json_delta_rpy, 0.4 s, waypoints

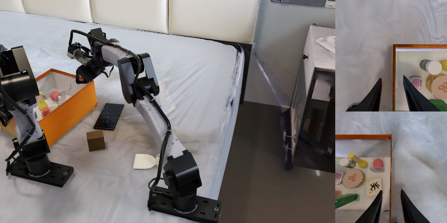R 398 288 106, 13 71 -69, 98 -18 0, 35. L 129 422 76, 4 39 -92, 99 -13 -1, 40. Camera -589 -366 787, 77 24 -60, 29 -96 -1

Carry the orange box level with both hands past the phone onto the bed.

{"right": {"position": {"x": -3.4, "y": 1.5, "z": 5.9}, "rotation": {"roll": 0.1, "pitch": 0.6, "yaw": 0.7}, "grip": 0.39}, "left": {"position": {"x": -1.0, "y": -3.3, "z": 11.8}, "rotation": {"roll": -0.5, "pitch": 0.6, "yaw": -1.7}}}
